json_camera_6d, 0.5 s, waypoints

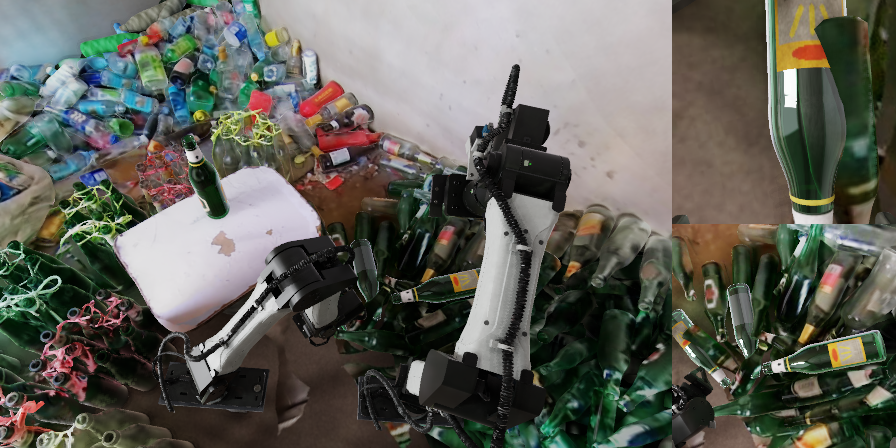R 221 -34 662, 0 8 100, 100 10 -1, 94. L -49 234 1039, -13 2 99, 83 -54 12, 84. Camera 853, 2 -53 -85
{"right": {"position": [0.221, -0.034, 0.662], "rotation": [0.096, -0.993, 0.076, 0.995, 0.096, -0.005], "gripper": 0.094}, "left": {"position": [-0.049, 0.234, 1.039], "rotation": [-0.537, -0.842, -0.050, 0.834, -0.539, 0.122], "gripper": 0.084}}

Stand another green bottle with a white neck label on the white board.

{"right": {"position": [0.221, -0.034, 0.662], "rotation": [0.096, -0.993, 0.076, 0.995, 0.095, -0.005], "gripper": 0.094}, "left": {"position": [-0.042, 0.223, 1.052], "rotation": [-0.577, -0.814, -0.068, 0.813, -0.580, 0.042], "gripper": 0.083}}
